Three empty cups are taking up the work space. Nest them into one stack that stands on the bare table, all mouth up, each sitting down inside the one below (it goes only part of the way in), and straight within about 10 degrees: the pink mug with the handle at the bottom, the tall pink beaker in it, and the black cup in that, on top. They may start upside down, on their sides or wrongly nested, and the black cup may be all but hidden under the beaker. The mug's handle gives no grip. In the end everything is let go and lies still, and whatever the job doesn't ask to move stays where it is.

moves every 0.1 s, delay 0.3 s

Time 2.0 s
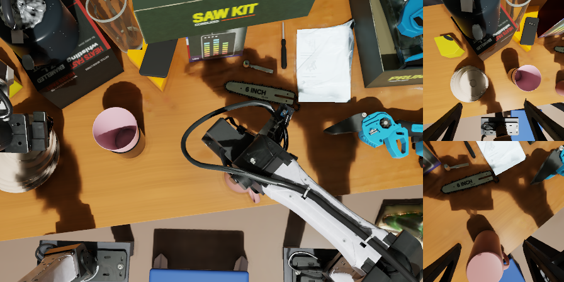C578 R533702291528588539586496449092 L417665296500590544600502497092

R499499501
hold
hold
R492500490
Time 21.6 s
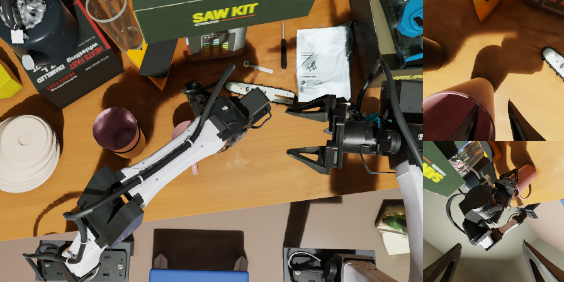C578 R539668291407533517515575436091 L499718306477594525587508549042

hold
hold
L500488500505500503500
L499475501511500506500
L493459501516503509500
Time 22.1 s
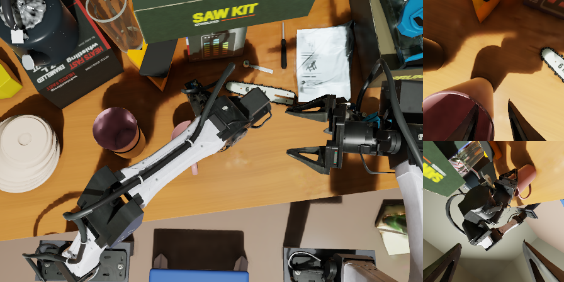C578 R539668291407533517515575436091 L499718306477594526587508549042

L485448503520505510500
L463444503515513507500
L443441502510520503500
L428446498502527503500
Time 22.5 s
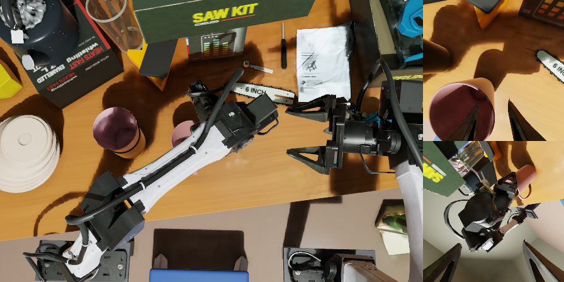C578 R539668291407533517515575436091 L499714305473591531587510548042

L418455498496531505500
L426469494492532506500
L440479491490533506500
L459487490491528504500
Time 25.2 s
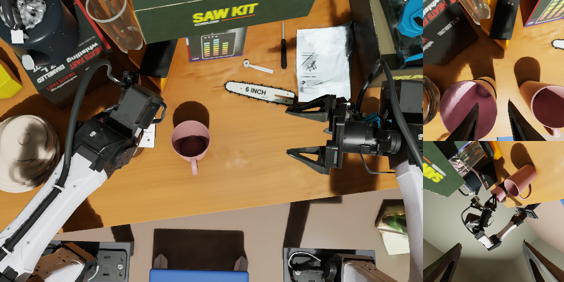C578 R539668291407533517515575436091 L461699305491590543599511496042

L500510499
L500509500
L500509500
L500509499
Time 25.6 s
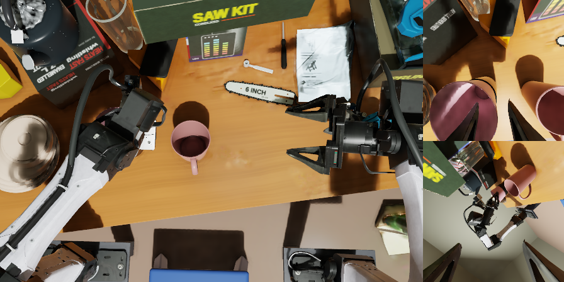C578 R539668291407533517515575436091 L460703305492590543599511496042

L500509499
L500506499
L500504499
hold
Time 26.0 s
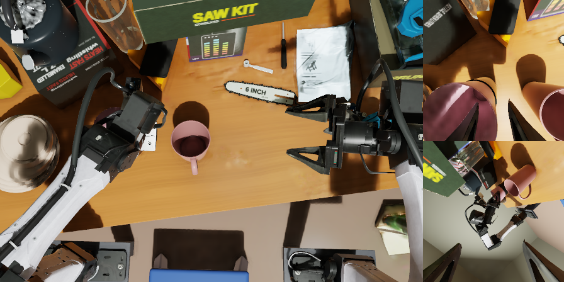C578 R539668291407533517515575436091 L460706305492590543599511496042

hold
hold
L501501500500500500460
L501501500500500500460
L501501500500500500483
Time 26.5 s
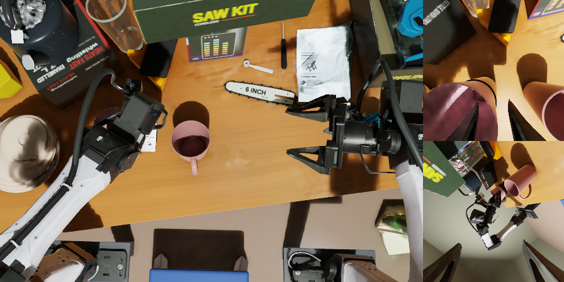C578 R539668291407533517515575436091 L460707304492590543599511496042

L501501500500500500491
L501501500500500501491
L500501500500500501491
L500499501497499500491
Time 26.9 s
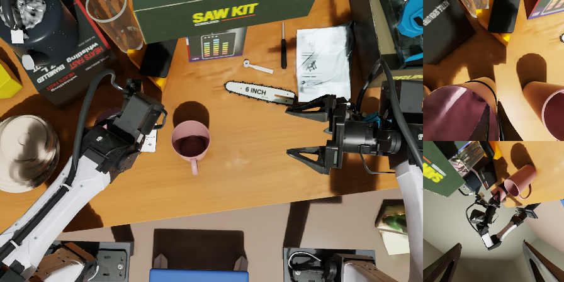C578 R539668291407533517515575436091 L460707304492590543599511496010

L499496502493498500491
L500493503491497499491
L502490507492496498491
L503487508495496497491
L504485508497497497491
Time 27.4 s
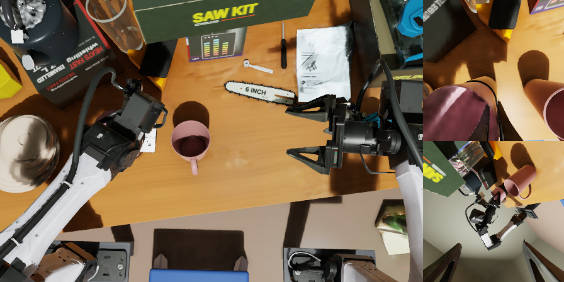C578 R539668291407533517515575436091 L460707303490592538599512496010

L503485506499498497491
L503484506
L503488505
L503492505
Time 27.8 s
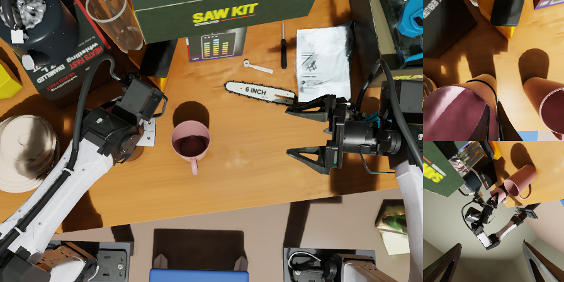C578 R539668291407533517515575436091 L460705304490594532599512497010

L502495505
L502495505
L502495505
L502495505
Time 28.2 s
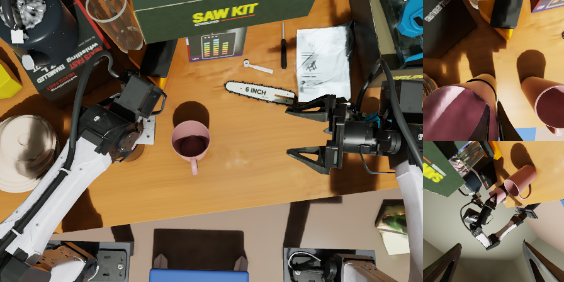C578 R539668291407533517515575436091 L460702304490594532599511497010

L502496504
L501497503
L501498502
hold
hold
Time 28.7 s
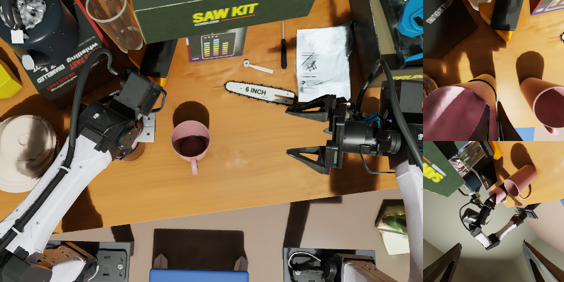C578 R539668291407533517515575436091 L460701305491594532599510498010

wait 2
L500495499501500501491
L500489499502500501491
L500481499504500501491
L500475499505500501491
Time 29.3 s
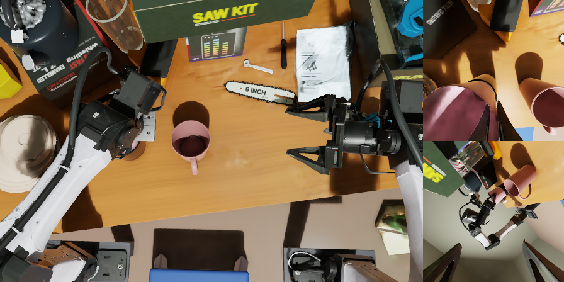C578 R539668291407533517515575436091 L461701305491594532600510499010

L499470498506500501491
L499467498508500502491
L501456497508500502491
L503445496507501502491
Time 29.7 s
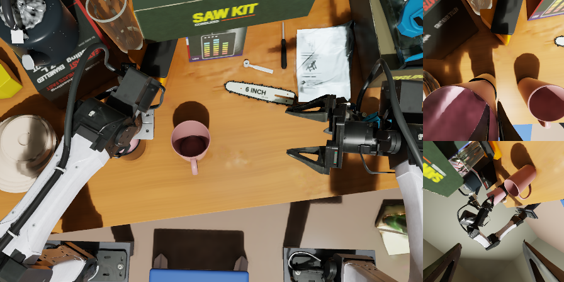C578 R539668291407533517515575436091 L461696306492594532600509500010

L524448492507509500491
L543463486506517501491
L560482477502524502491
L565490474500528504491
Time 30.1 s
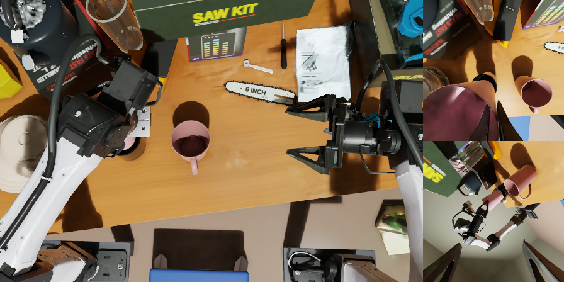C578 R539668291407533517515575436091 L462682304492593537600509499010

L566491473501529503491
L567490472501530503491
L549498477501524502491
L533507484500517502491
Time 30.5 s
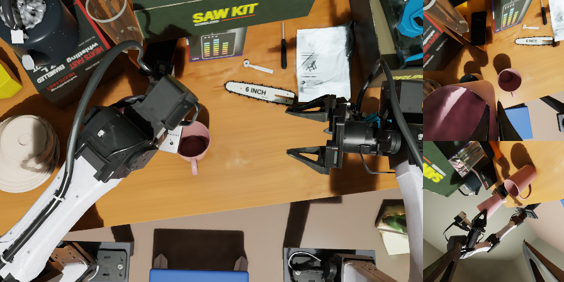C578 R539668291407533517515575436091 L481673297503592540597508475010

L515512491500510502491
L507515494500506503491
L503515494499505504491
L501509493499504504491
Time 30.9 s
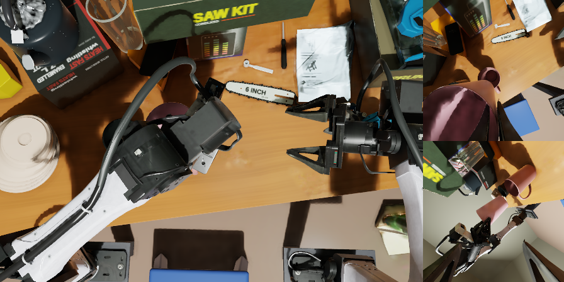C578 R539668291407533517515575436091 L497671291512591540589508455010

L501505493500504503491
L501505494500504502492
L501505494500503502492
L500505494500503502492
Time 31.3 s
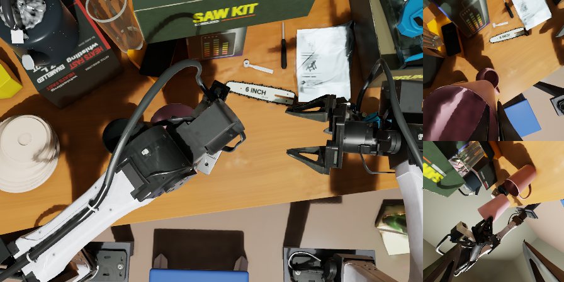C578 R539668291407533517515575436091 L498674291512591539588509454010

L500503495500503502492
L499500497
L499498499
L499497499
L499497499
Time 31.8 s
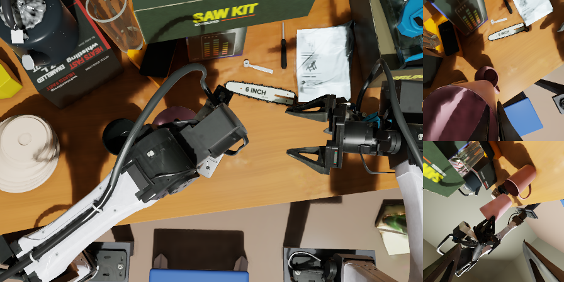C578 R539668291407533517515575436091 L498676290511592538587510451010

L499497500
L498497500
L499498500
hold
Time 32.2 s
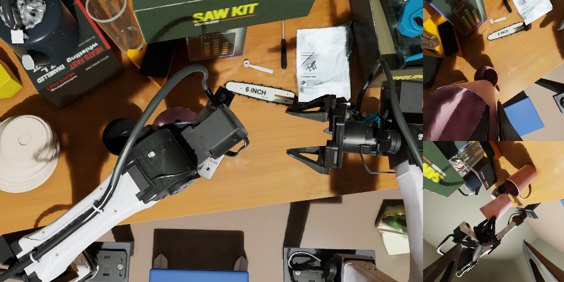C578 R539668291407533517515575436091 L498676289511592538586510450010

hold
hold
hold
L504504507
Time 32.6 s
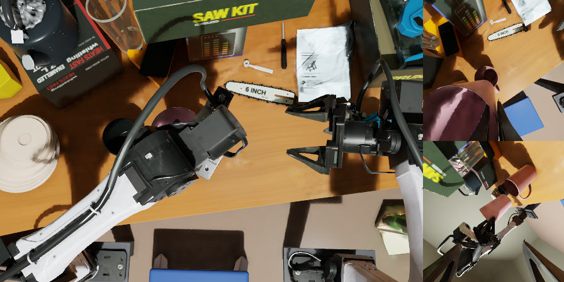C578 R539668291407533517515575436091 L498675289511592538586510450009

L507507513
L509510516
L509513516
L507512514
L505511513
L504510512
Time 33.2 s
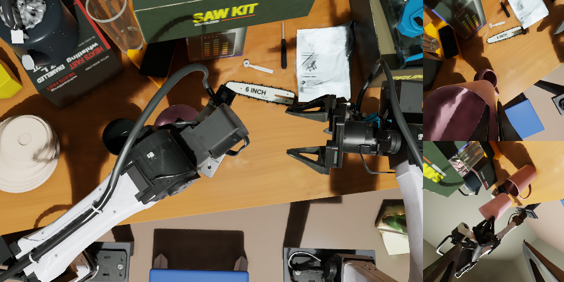C578 R539668291407533517515575436091 L500676291513591540586510450009

L503513512
L501517510
L500521510497498503492
L500521509497499503492
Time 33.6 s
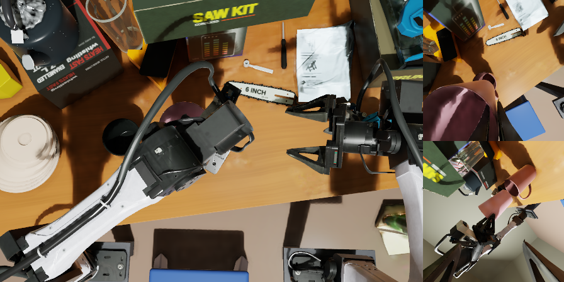C578 R539668291407533517515575436091 L502677293514590541586510449009

L499517508497499502492
L498515507497499503492
L498512506497499502492
L499511506497499502492
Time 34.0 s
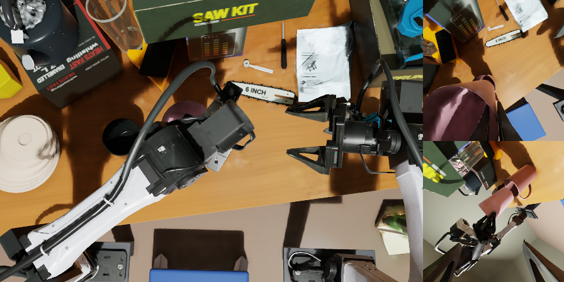C578 R539668291407533517515575436091 L503679294514590541586510449009

L499511506497499502492
L499511506497498502492
L500510504497499502492
L501507502
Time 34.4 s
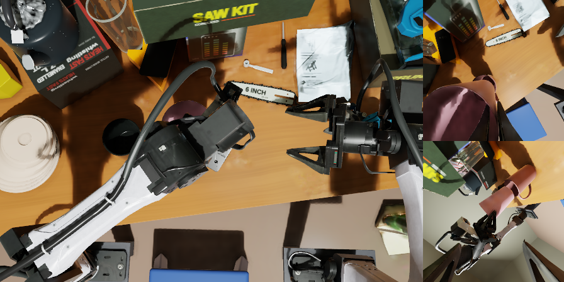C578 R539668291407533517515575436091 L502680294514590541586510450009

L501502500
hold
hold
L501498500
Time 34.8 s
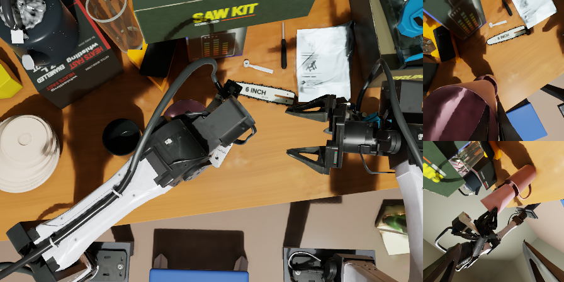C578 R539668291407533517515575436091 L502683296511591539586511450009

L501498501
L501498501
L500498501
hold
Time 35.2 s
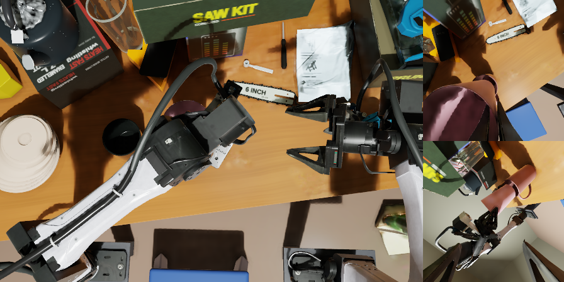C578 R539668291407533517515575436091 L502683295511592538586510450009

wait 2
L500502500
L499504500
L498507500
L497510499
L496512497
L496510497
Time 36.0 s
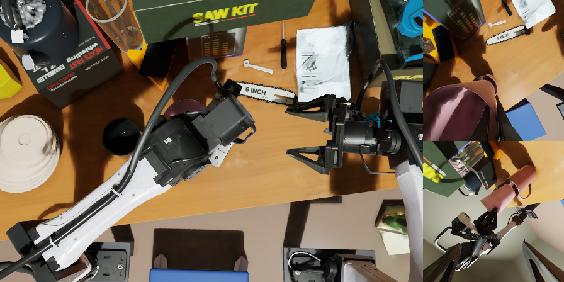C578 R539668291407533517515575436091 L502682296512591539586510450009

L496506497
L496505497
L496505497
L495504497
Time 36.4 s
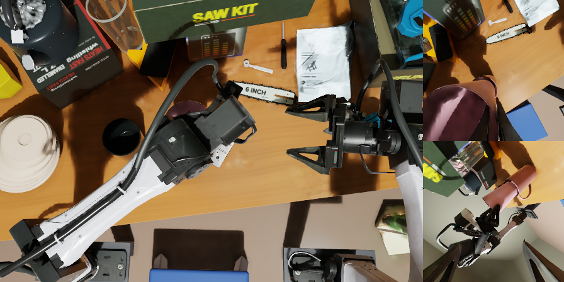C578 R539668291407533517515575436091 L503686296511592538586510450009

L495504496
L495504496
L495502496
L495501496
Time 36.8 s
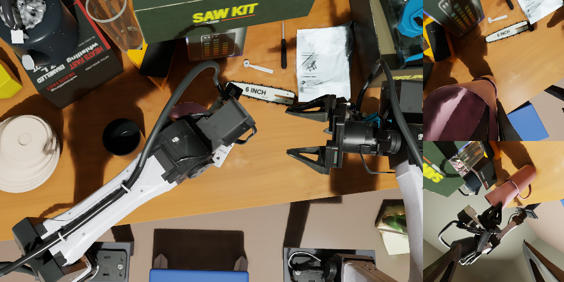C578 R539668291407533517515575436091 L503689296510592538586511450009

L495501496
L495500496
L495501496
L495501496
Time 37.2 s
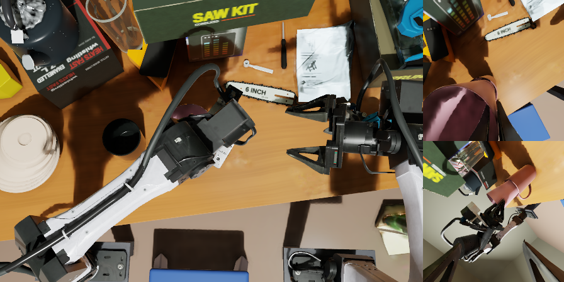C578 R539668291407533517515575436091 L503692296510592537586511450009

L495501496
L495501496
L495501496
L495501496
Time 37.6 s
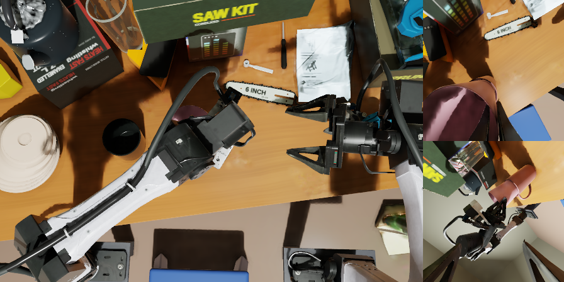C578 R539668291407533517515575436091 L503695296510592537586511450009

L495501496
L495502496
L495501496
L495502496
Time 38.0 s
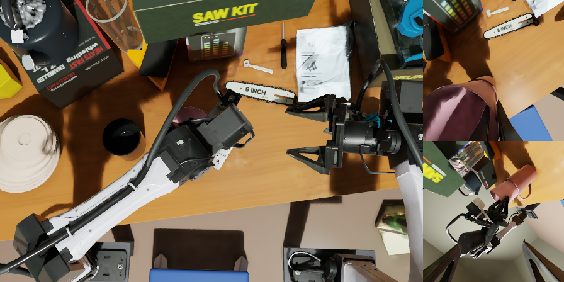C578 R539668291407533517515575436091 L502698296510592537586511450009

L495503496
L495503496
L495506496
L500500500
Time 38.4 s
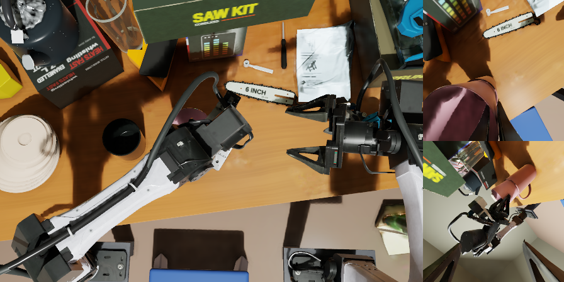C578 R539668291407533517515575436091 L502699296510592538586511450009

hold
hold
hold
hold
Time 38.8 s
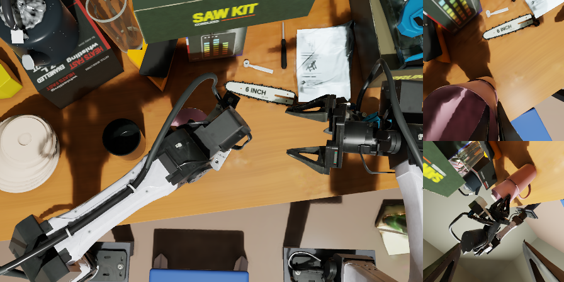C578 R539668291407533517515575436091 L502699296512591539586510450009

hold
L500502500
L500502500
L500502500
hold
L500508500
L500510500
L499512499
L496514497
L496513497
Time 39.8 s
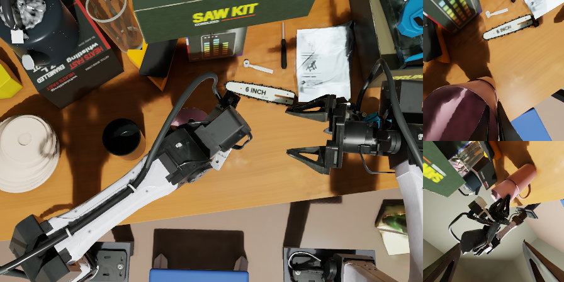C578 R539668291407533517515575436091 L503699297512591539586510450009

L496513497
L496513497
L496514497
L496515497
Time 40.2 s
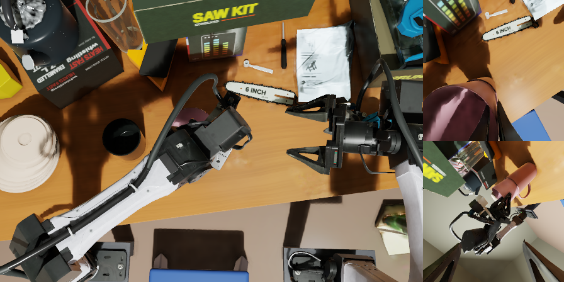C578 R539668291407533517515575436091 L503701297513591540586510450009

L496517497
L495516496
L495518495498500502492
L494519494497500502492
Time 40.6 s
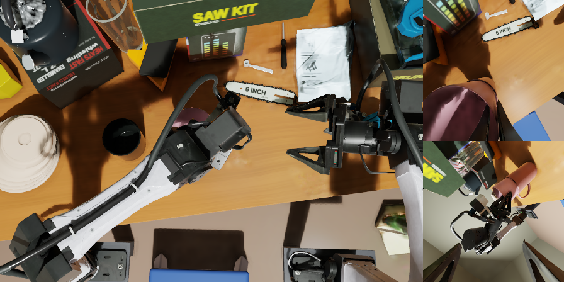C578 R539668291407533517515575436091 L504701298513590540586509450009

L494521493497500503492
L500500500500500500492
hold
hold
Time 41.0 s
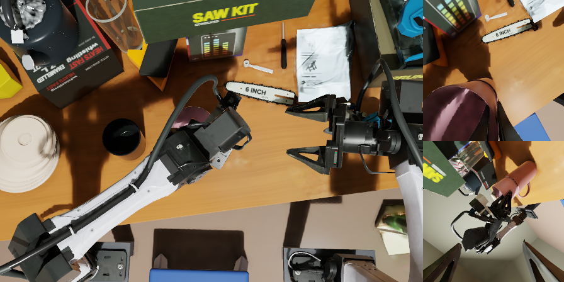C578 R539668291407533517515575436091 L504702298514590542586509450009

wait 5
L501500500500500500534
L501500500500500500534
L501501500500500500522
hold
hold
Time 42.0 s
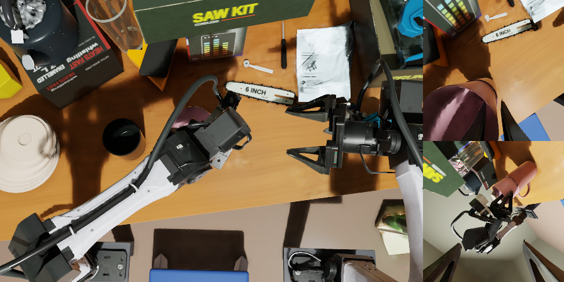C578 R539668291407533517515575436091 L504702298514590542586509450020

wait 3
L500484500
L500467500
L487455502502498497500
L473454504504496495500
L446472502504493495500
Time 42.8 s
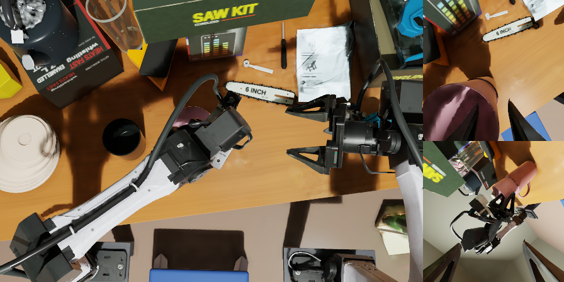C578 R539668291407533517515575436091 L504701298513590541586510450042

L431480502507491493500
L423504498506491494500
L426524497505492496500
L438537494502495498500
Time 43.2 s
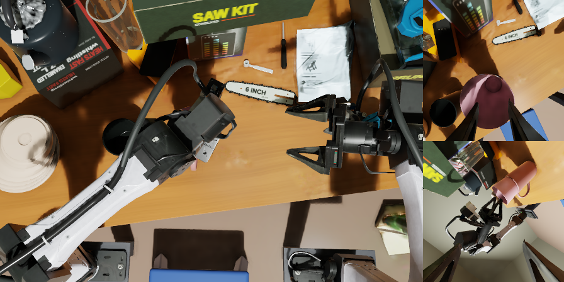C578 R539668291407533517515575436091 L493690300513589543590508457042

L448539493501497499500
L463529493500499499500
L473520493500500499500
L487509494
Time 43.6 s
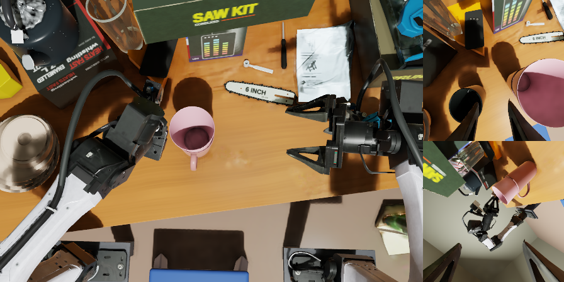C578 R539668291407533517515575436091 L469697302512585551595505470042

L494503494
L498500495
L498499495
L498500495
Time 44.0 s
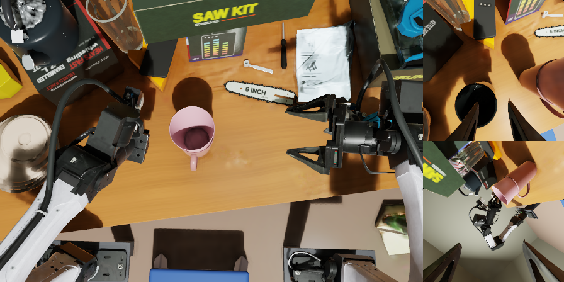C578 R539668291407533517515575436091 L461704302511586550596504472042

L498499495
L498499497
hold
hold
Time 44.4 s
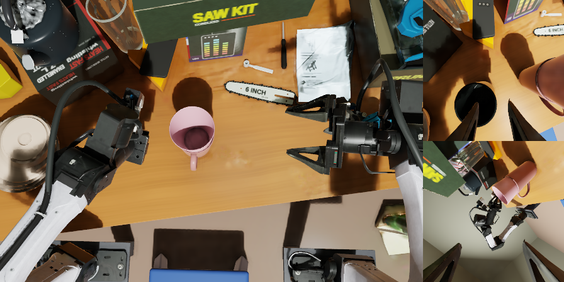C578 R539668291407533517515575436091 L461704301512586550596504471042

hold
hold
hold
hold
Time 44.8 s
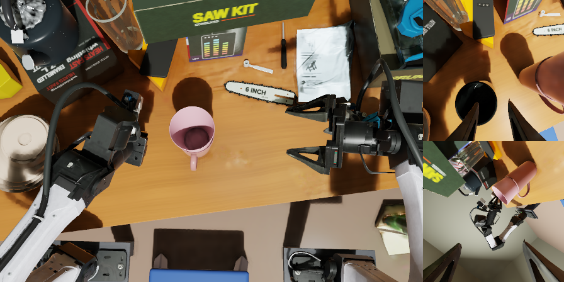C578 R539668291407533517515575436091 L460704300512585551595504470042

L502509500
L504518500
L503527498
L502529497
L501529497
L501522497497500502500
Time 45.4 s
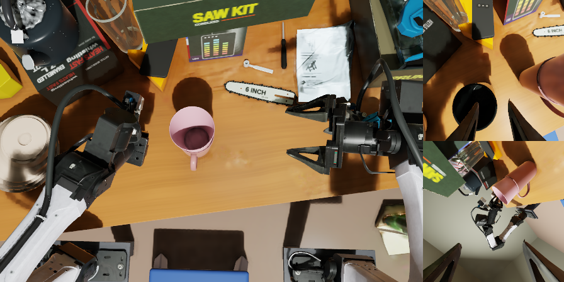C578 R539668291407533517515575436091 L461706301513584552595503470042

L501520497497500502500
L502517499
L502518498
L502518497497500502500
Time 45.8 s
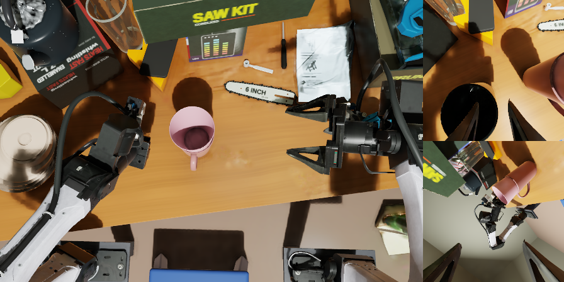C578 R539668291407533517515575436091 L460713301513584553595503470042

L502517498497500502500
L502516498
L502516498
L502514497
